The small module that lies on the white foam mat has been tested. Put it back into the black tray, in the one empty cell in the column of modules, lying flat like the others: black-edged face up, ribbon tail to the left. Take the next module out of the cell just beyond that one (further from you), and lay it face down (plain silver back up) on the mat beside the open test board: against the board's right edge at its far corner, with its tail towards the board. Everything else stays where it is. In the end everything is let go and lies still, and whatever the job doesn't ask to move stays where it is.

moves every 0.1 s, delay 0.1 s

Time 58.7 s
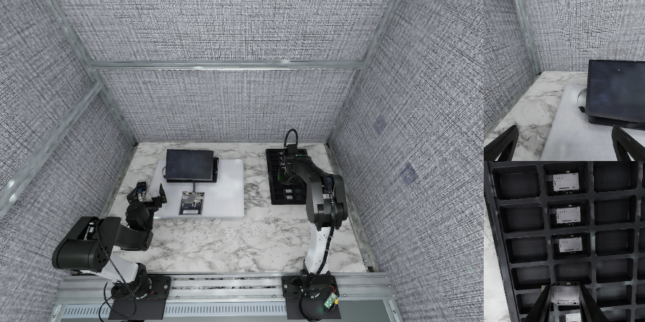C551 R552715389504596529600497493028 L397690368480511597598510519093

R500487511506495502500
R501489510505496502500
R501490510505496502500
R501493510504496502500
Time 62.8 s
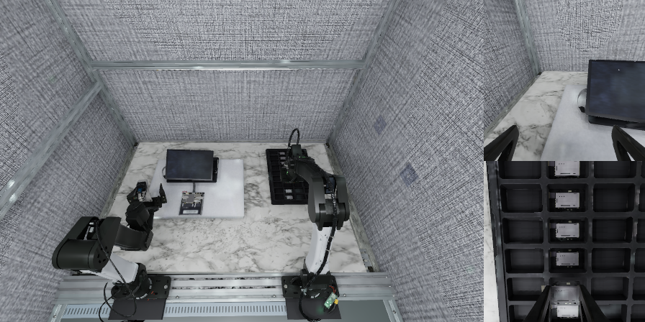C551 R553716393501593536600499500028 L397690368480511597598510519093

R503514493496500500500
R503514493496499500500
R501512495497499500500
R500510497
R499508498
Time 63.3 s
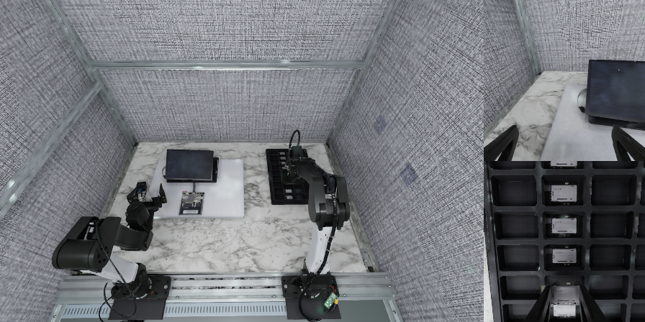C551 R554717392501594534600499500028 L397690368480511597598510519093

R499505499
R499502500
hold
R500502500
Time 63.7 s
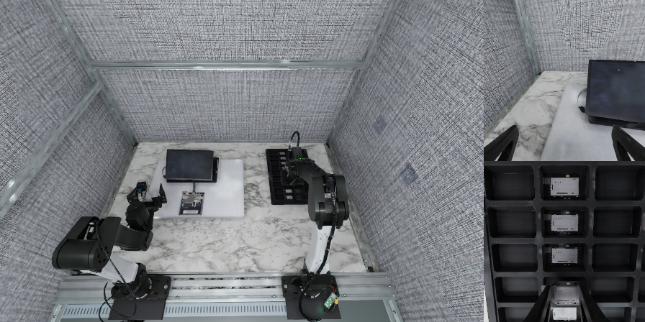C551 R554719391501594533600499501028 L397690368480511597598510519093

R500504499499500500500
R500506498
R500507498498500500500
R500507498
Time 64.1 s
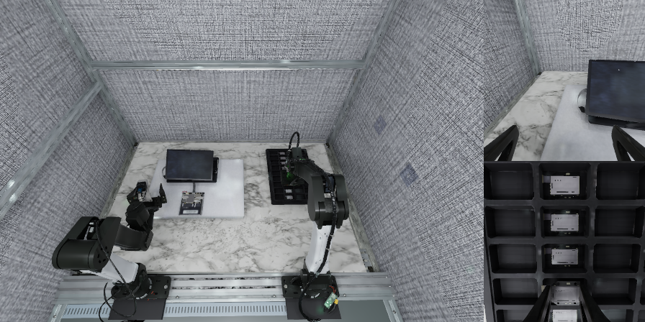C551 R554720391500595532600499501028 L397690368480511597598510519093

R500506498498500500500
R500506498
R500505498498500500500
R500505499
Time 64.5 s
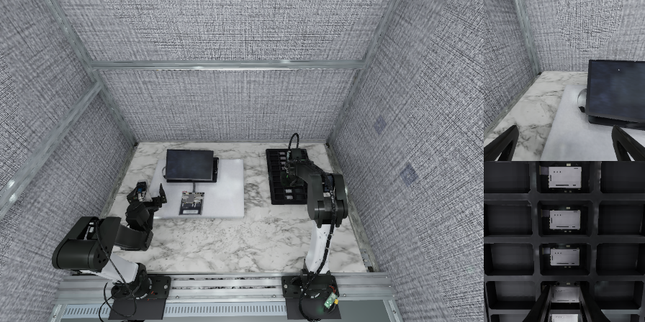C551 R554722391500595531600499501028 L397690368480511597598510519093

R500506499
R500504499
R500504499
R500504499
R500504499
R500504499
R500504499
R500504499
R500504499
R500504499
R500504499
R500504499
R500504499
R500503499
R500503499499500500514
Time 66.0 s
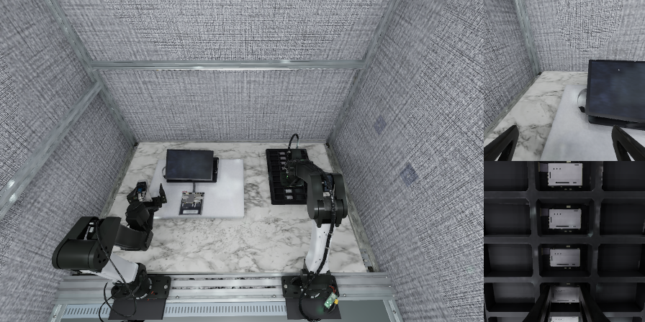C551 R554723391500595530600499501028 L397690368480511597598510519093

R500503499499500500505
R500503499
R500503499
R500503499
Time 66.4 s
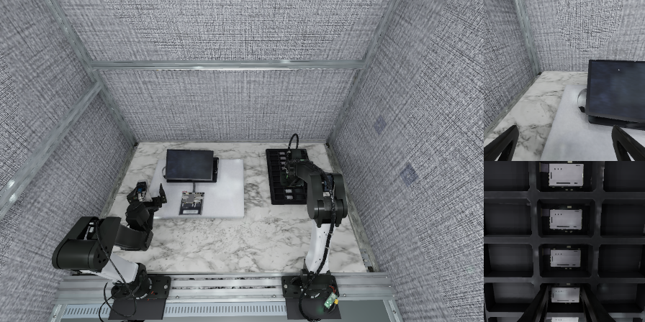C551 R554723391500595531600499501034 L397690368480511597598510519093

R500503499
R500503499
R500496500500501500500
R500490501501501500500
R500484502503501500500
R500477504505501500500
R500472505506501500500
R500466506508501500500
R500461507509501500500
R500456508510501500500
R500456514509501500500
R500459519507501500500
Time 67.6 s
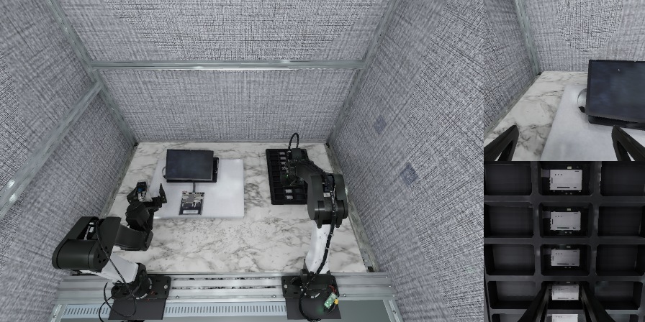C551 R554721391500595532600499501033 L397690368480511597598510519093

R500463524504501500500
R500468526
R501479516
R501488506498501500500
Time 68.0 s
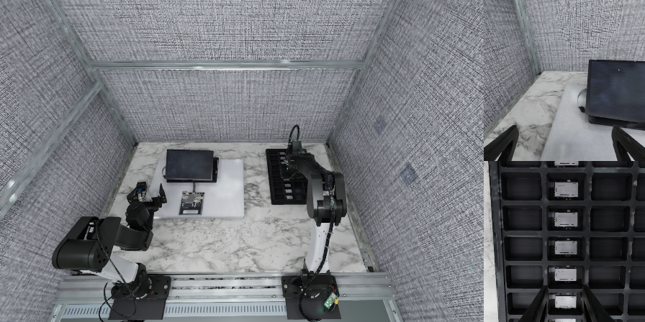C551 R554715399500593536600499501033 L397690368480511597598510519093

R501490503
R501489505
R501488505
R501488505
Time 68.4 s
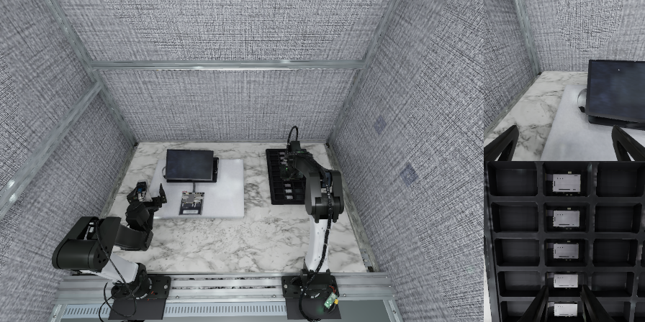C551 R554719399500595532600499501033 L397690368480511597598510519093

R501487506503501500500
R501489506503501500500
R501491505503501500500
R501488506504501500500
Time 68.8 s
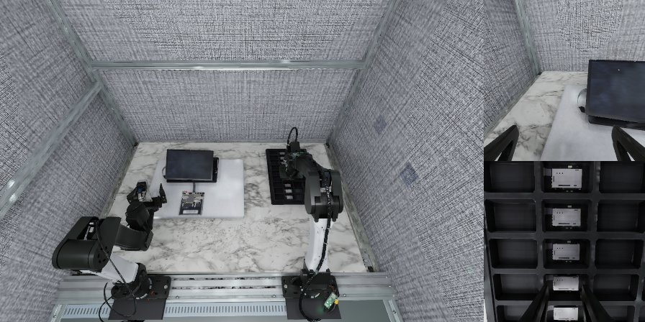C551 R554720399500595531600499501033 L397690368480511597598510519093

R501486505504501500500
R501485504503501500500
R501486503503501500500
R501486503
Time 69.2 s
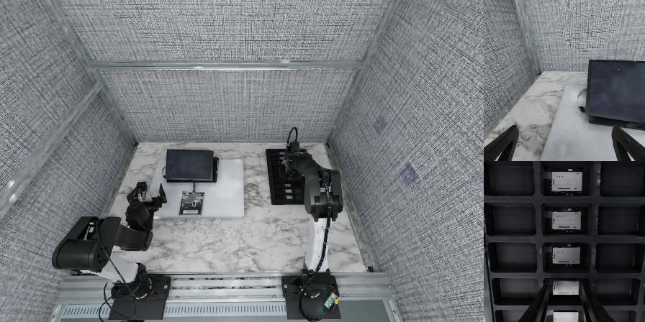C551 R554721400500595532600499501033 L397690368480511597598510519093

R501486503
R501486502
R501486502
R501487502
R501487502
R501487502
R500490502
R500494501
hold
